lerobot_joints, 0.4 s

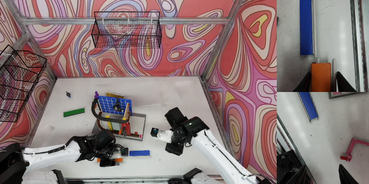R joints 27 61 53 -74 -4 -43, 154 -215 141, 11 14 -98, 94 -35 5, 53. L joints -54 77 34 -21 17 34, 123 47 41, 1 -50 -87, -100 1 -1, 43. Camera -120 -59 872, 64 -1 -77, -1 -100 0
{"right_j1.pos": 27.0, "right_j2.pos": 60.8, "right_j3.pos": 53.3, "right_j4.pos": -74.5, "right_j5.pos": -3.7, "right_j6.pos": -43.4, "right_grip.pos": 62, "left_j1.pos": -54.0, "left_j2.pos": 77.3, "left_j3.pos": 33.7, "left_j4.pos": -21.4, "left_j5.pos": 17.0, "left_j6.pos": 34.1, "left_grip.pos": 50}

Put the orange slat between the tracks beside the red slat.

{"right_j1.pos": 27.0, "right_j2.pos": 60.8, "right_j3.pos": 53.3, "right_j4.pos": -74.5, "right_j5.pos": -3.7, "right_j6.pos": -43.4, "right_grip.pos": 64, "left_j1.pos": -54.1, "left_j2.pos": 75.7, "left_j3.pos": 34.5, "left_j4.pos": -23.6, "left_j5.pos": 17.3, "left_j6.pos": 34.4, "left_grip.pos": 0}
